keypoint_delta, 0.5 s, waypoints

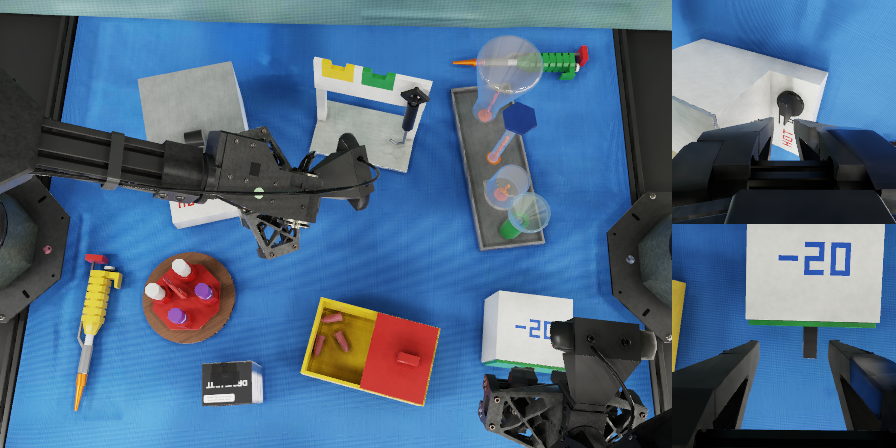R 231 691 24, 3 87 49, 99 2 -10, 37. L -113 741 261, -39 86 34, 24 45 -86, 16. Camera 819, 1 96 27, 100 -1 0

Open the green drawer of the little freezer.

R507542479501499504510497500 L500500500499498504501502496
